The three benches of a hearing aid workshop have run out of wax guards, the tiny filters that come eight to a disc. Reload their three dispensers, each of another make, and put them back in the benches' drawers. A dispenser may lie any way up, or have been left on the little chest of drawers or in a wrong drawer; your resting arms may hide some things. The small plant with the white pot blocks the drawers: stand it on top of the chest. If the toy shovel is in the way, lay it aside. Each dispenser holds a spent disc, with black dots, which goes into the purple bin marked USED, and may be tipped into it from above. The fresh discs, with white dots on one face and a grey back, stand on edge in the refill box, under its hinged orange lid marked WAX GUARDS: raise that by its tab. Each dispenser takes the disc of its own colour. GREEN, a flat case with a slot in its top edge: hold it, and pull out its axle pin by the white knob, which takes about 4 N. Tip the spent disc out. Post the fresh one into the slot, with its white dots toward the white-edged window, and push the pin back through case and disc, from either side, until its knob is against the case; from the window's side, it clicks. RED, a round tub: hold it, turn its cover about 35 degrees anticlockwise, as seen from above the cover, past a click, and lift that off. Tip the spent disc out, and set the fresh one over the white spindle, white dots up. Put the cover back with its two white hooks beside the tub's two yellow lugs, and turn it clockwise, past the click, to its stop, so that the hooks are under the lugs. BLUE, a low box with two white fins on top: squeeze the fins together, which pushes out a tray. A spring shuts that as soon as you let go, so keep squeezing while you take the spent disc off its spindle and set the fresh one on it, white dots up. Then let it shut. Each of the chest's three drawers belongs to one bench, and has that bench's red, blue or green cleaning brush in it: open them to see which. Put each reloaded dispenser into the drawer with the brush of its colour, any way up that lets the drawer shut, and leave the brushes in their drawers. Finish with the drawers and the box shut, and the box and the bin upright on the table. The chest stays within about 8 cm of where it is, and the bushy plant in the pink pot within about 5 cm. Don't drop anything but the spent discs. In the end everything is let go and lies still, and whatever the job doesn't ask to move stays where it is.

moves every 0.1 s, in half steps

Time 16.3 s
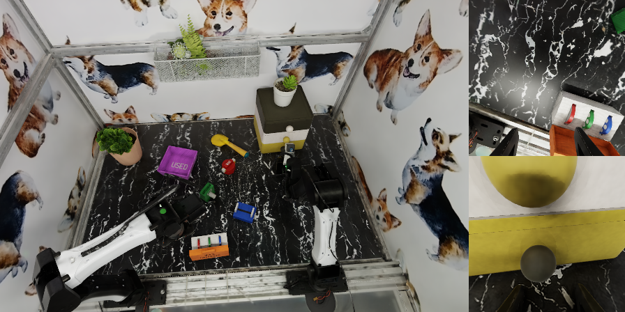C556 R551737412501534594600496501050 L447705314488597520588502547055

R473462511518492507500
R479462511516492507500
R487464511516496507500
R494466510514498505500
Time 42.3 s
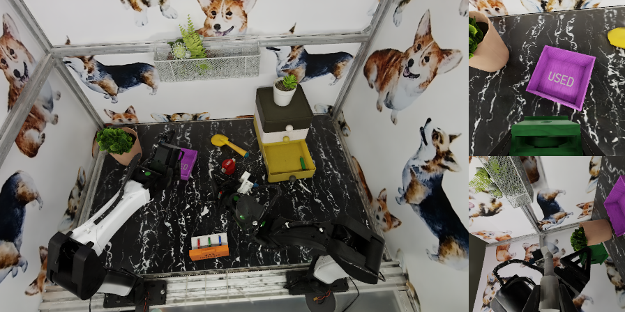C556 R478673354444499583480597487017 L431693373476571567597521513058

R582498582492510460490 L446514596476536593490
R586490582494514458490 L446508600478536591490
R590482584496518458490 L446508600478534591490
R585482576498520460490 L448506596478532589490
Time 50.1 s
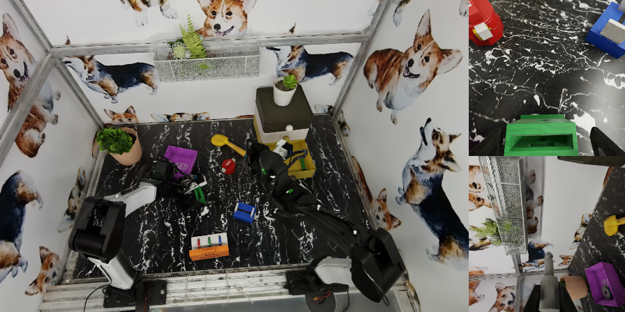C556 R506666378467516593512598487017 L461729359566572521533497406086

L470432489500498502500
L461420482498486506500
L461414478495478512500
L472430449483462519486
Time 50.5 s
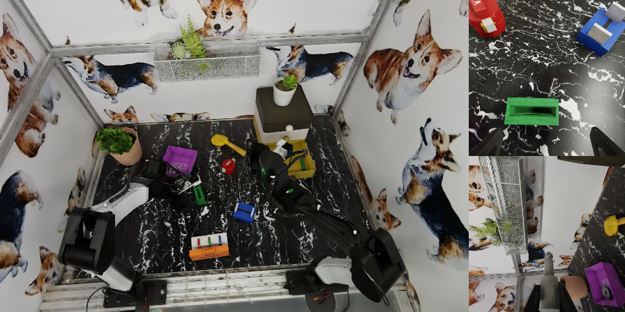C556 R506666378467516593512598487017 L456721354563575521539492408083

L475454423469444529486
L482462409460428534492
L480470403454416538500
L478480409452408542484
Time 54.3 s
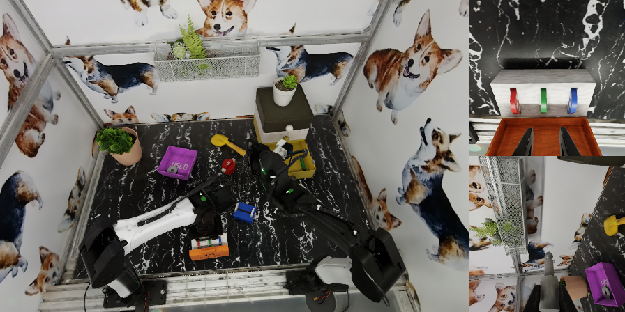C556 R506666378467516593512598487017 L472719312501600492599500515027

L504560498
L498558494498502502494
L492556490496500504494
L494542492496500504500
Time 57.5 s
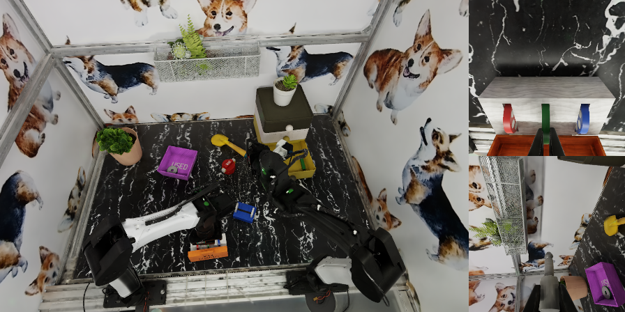C556 R506666378467516593512598487017 L471724311498599489599504515006

L479404527506498506495
L474412545510498506495
L467416577518494505495
L462422598524492505495
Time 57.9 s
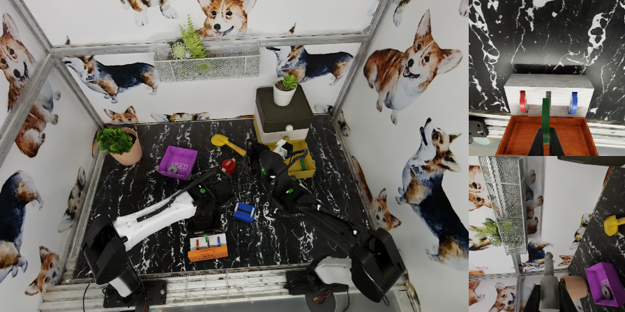C556 R506666378467516593512598487017 L470714316497600491598505517006

L467428621530492503495
L472434633534492502495
L472448641536492502495
L468458643536490502495
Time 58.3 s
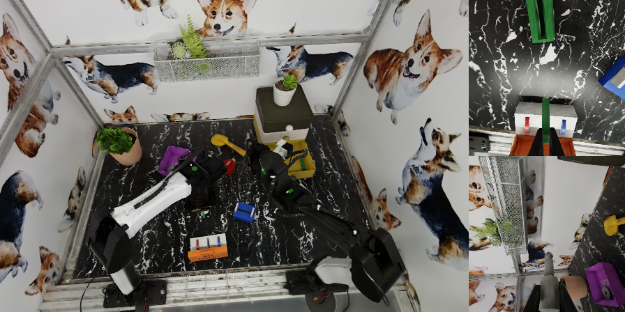C556 R506666378467516593512598487017 L465707336496600504597503525006

L464474639534490504495
L466484637532488501495
L475490619530490499495
L483490603530492497495
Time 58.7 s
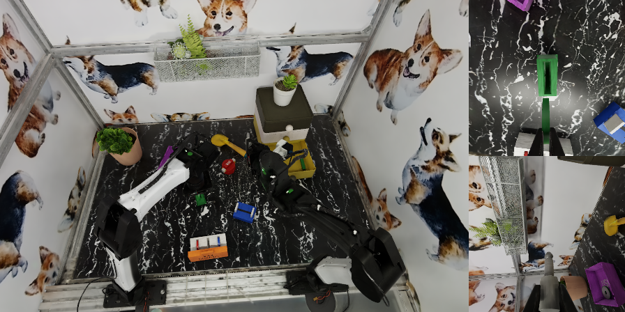C556 R506666378467516593512598487017 L460710353493599511595503532006

L489496568522496499495
L490502542516498499495
L491496528514500501495
L489492522512500501495
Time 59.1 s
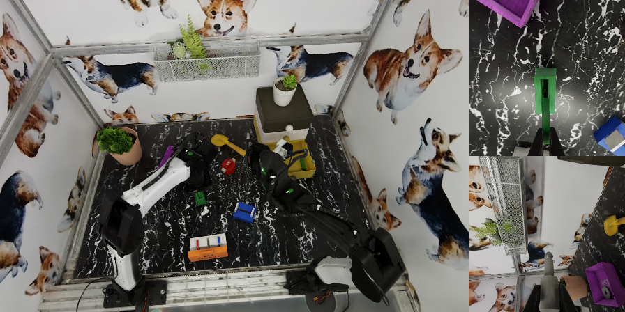C556 R506666378467516593512598487017 L459714356493599514595502533006

L493482524512498501495
L493478524514498499495
L493478524512498499495
L491478524512498501495
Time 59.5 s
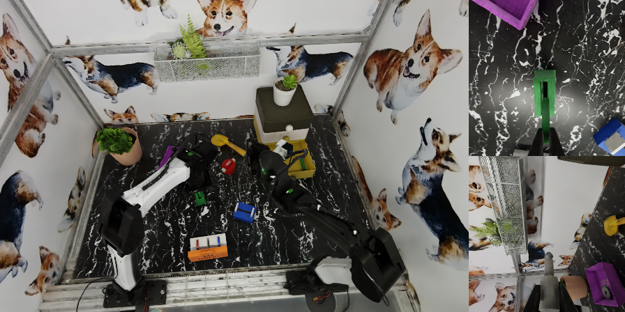C556 R506666378467516593512598487017 L459714357493599515594502533006

L491478520510498500495
L495478516510500498495
L501478512508500498495
L504480508506500496495
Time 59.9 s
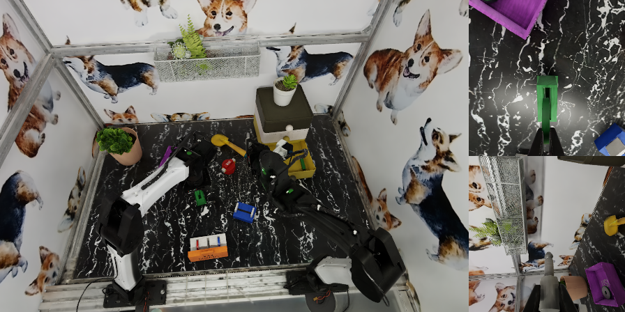C556 R506666378467516593512598487017 L458713359492598517594502533006

L504482504506500496495
L502488500
L500490498
L500496498
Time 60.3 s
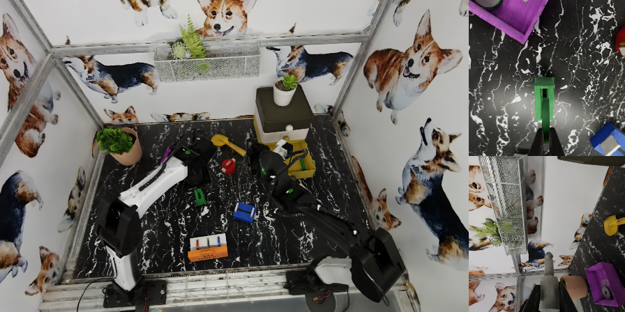C556 R506666378467516593512598487017 L458711359493598520594500533006

hold
L500504498
L500504498
L500504498
L500504498
L500504498
L500504498
L498504498
L500504498
L500508500502500498495
L502514502508500496495
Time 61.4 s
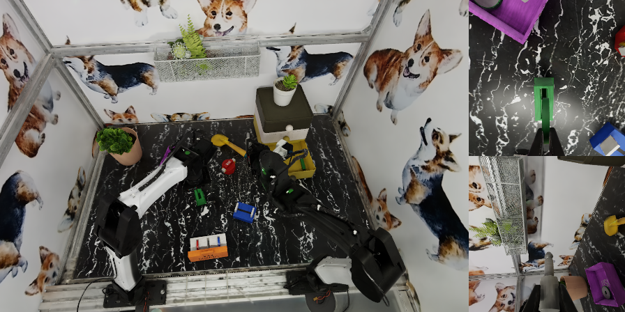C556 R506666378467516593512598487017 L458712359493598520594500533006

L498518494508500496495
L497514488506500496495
L500502494506500496495
L502496500506500498495
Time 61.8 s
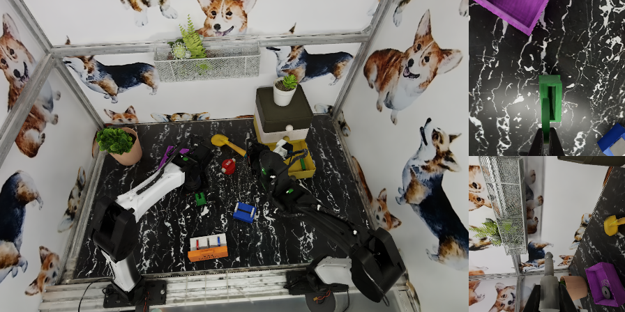C556 R506666378467516593512598487017 L457715357494598521594499533006

L506496504
L504496502
hold
hold
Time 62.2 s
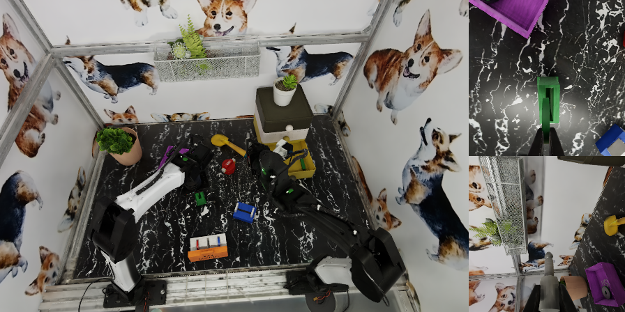C556 R506666378467516593512598487017 L457715357494597522594498533006

hold
L504498502
L506500504
L506502504
L504502504
L504502504
L504502504
L504502504
L504502504
L504502504
L504502504
L504502504
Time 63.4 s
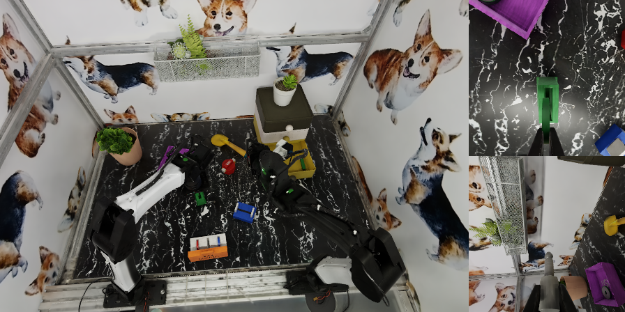C556 R506666378467516593512598487017 L457714358494597523594498533006

L502502504
L500504502
L500506500
L500506500
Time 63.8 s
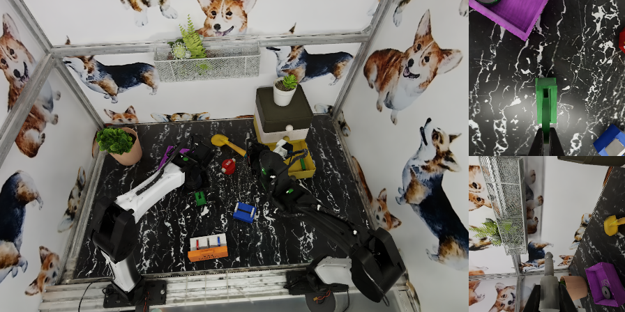C556 R506666378467516593512598487017 L458714358494597523594497533006

hold
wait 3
L500502500
L500506500
L500506500
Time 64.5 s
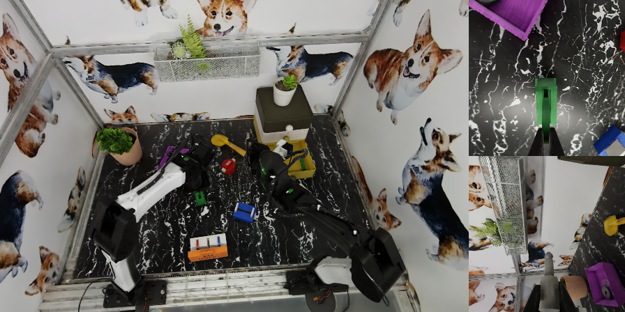C556 R506666378467516593512598487017 L458714358494597523594498533006

L500506500
L500506498
L498506498
L498506498
L498506498
L498506498
L498506496
L498504496
L498504496
L498504496
L498504496
L498504496
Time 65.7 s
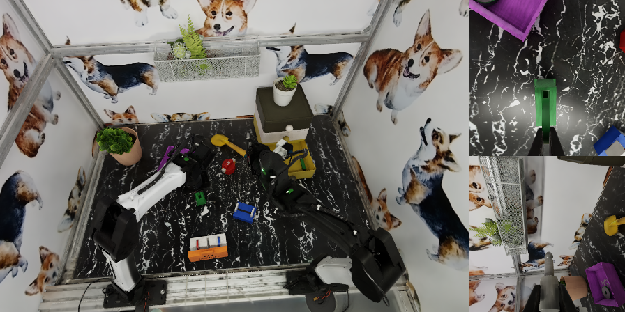C556 R506666378467516593512598487017 L458715358494597523594498533006

hold
hold
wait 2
L502504502498500500495
L502512502496500502495
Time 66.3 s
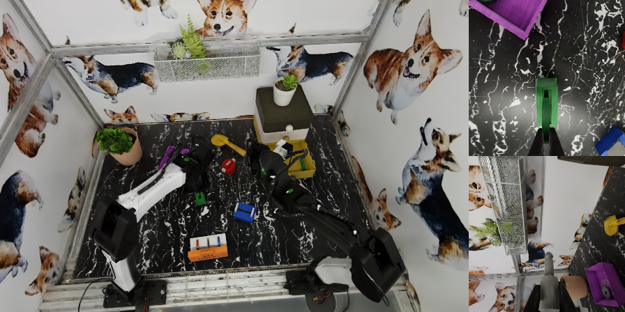C556 R506666378467516593512598487017 L458716358494597522594498533006

L506516506
L507516512
L509516512
L509516512
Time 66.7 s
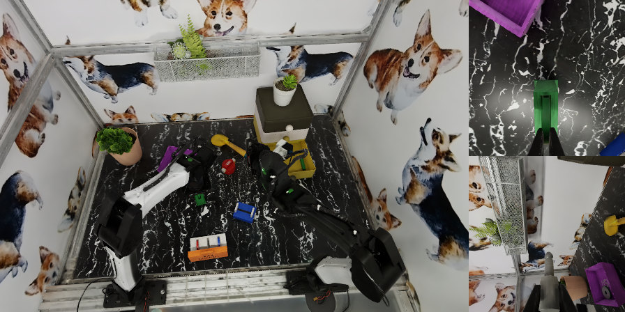C556 R506666378467516593512598487017 L458720358492598520594501533006

L506520506502500498495
L498528498498500500495
L498524496
L500514500
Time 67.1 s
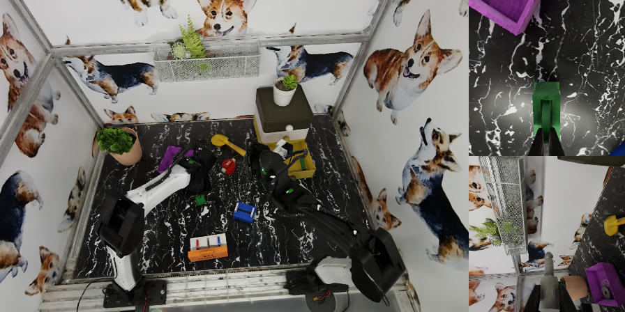C556 R506666378467516593512598487017 L458723358492598520594501533006

L502504502
hold
hold
hold
R506500498496498498490 L496502492496502502514
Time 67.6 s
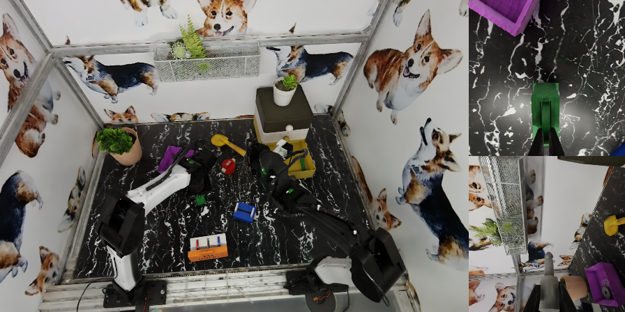C556 R506666378467516593512598487017 L458723359492598520594501533007

R512500497492494494490 L491504484492504504513
R530478497494496496490 L495482486490512504510
R546450500500498500490 L499460488488520501500
R548434498506500502490 L500460490482540503500
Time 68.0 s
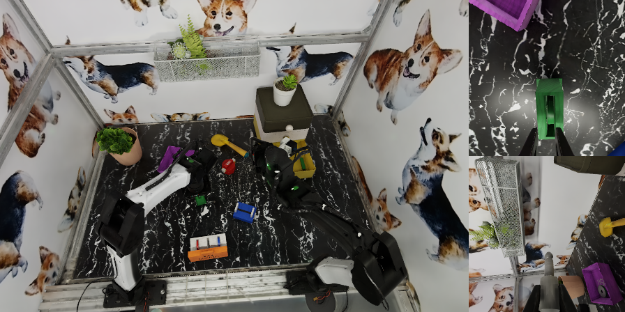C556 R510664380467519592513598484017 L458721357491598517596503529018

R542434496508502502490 L504468494478558503500
R522460495 L498486490472578509515
R510484494 L495498486467590511515
R504494494 L497498486465598512523
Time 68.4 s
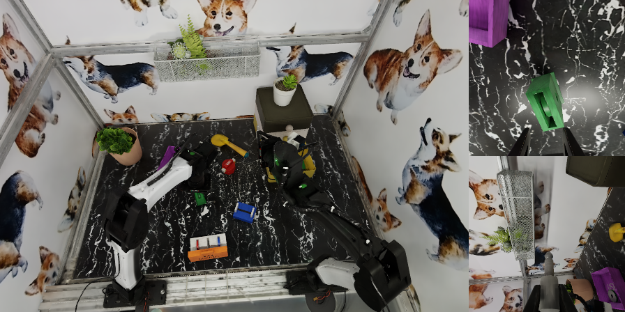C556 R514657380467516593510599487017 L459719358492599511600508501032

R504494494 L497494488467602513516
R506492494 L496496490467602513508
R506490494 L492498490465602514500
R506488494 L490500490463602514516
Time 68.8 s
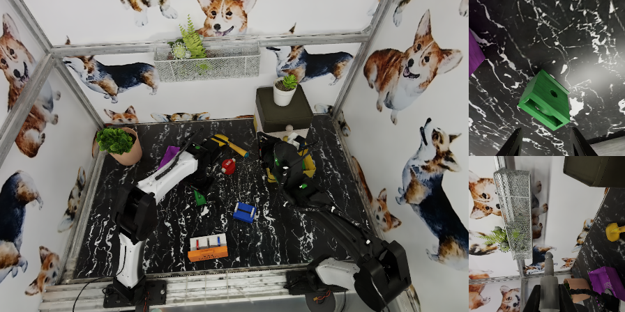C556 R514658380467517593512598486017 L459721359487599501585512449051

R504488496 L490502492463602514516
R502490498 L492500492465600512516
L494498496467594513508
L500498498474578509511
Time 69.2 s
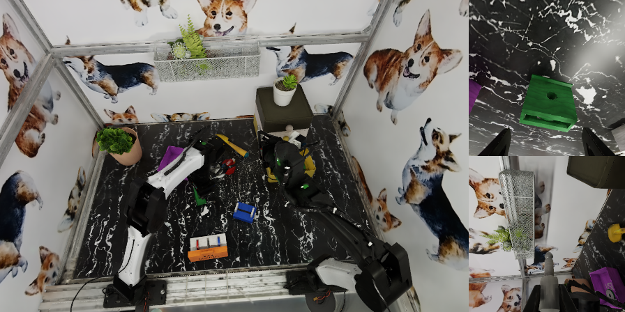C556 R515657379467516593512598487017 L460723361480598494554506416072

L504498498478562507508
L502494492484542505500
L498492492488526503500
L494490490492514502500
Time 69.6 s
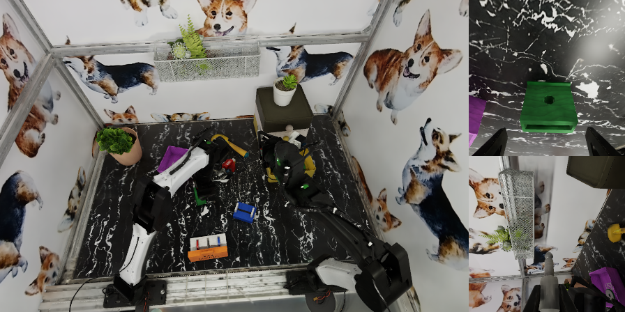C556 R515657379467516593512598487017 L461724361476597493537502407078

L496490492494508502500
L498490492494506502500
L498490492494504502500
L498492494
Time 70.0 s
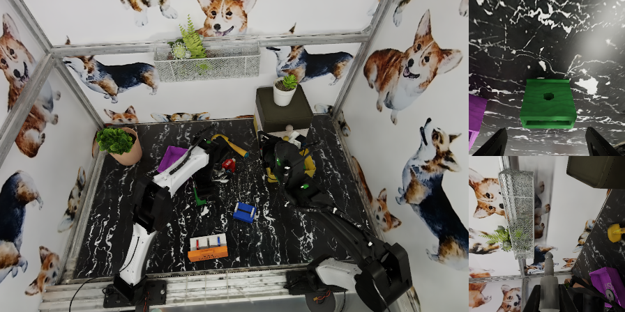C556 R515657379467516593512598487017 L461723361476597492535501406078

L498496494
L500500494
hold
hold
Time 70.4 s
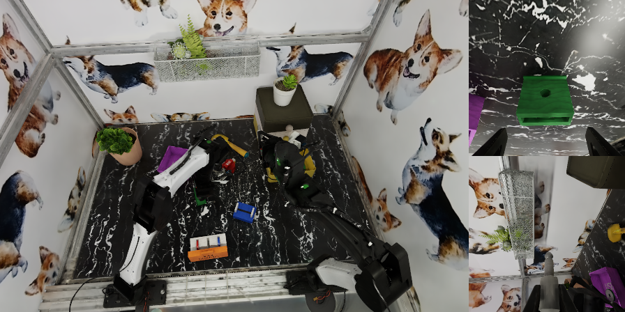C556 R515657379467516593512598487017 L460723360475596491534500406078

hold
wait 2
L500522510506502496500
L499542518510502494500
L490556506506502496500
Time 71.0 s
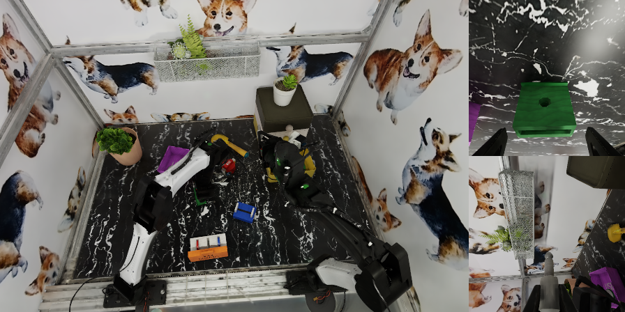C556 R515657379467516593512598487017 L460727359474596490533499406078

L484550497504500498500
L488524501506500496500
L494502510510500494500
L497486516512498495500
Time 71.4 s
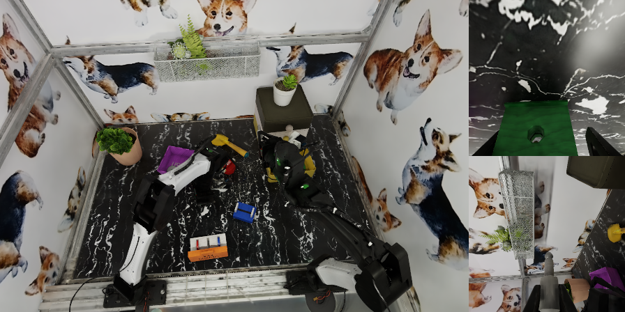C556 R515657379467516593512598487017 L459734358473596488533498406078

L497482514510498494500
L495480512508498496500
L496480510508498496500
L496480508508498496467
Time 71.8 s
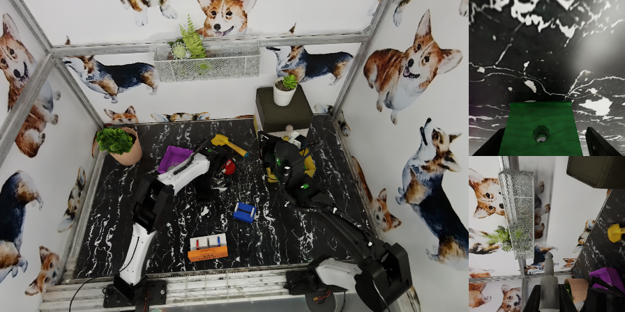C556 R515657379467516593512598487017 L459734359475596490533499406070

L498482506506500496467
L498490504504500498483
L498500502500500500488
L498504500500500502488
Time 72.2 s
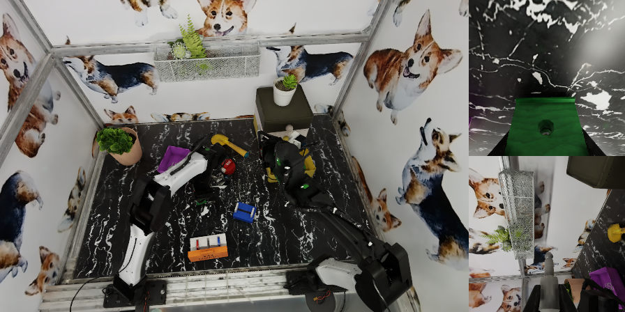C556 R515657379467516593512598487017 L458732359476597493534501406058

L498504498498500502488
L498504498
L498504498
hold
L500504498
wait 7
